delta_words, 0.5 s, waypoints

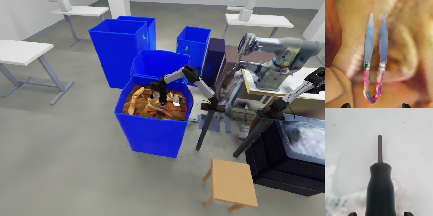R 1347 933 1045, 12 77 63, 98 0 -19, 47. L -1 992 961, 1 100 -1, -2 1 100, 51. Camera 951, 0 74 67, 100 1 0

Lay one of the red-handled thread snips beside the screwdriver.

R left 10 up 47 near 21 tipleft 1 open 3 L open 1
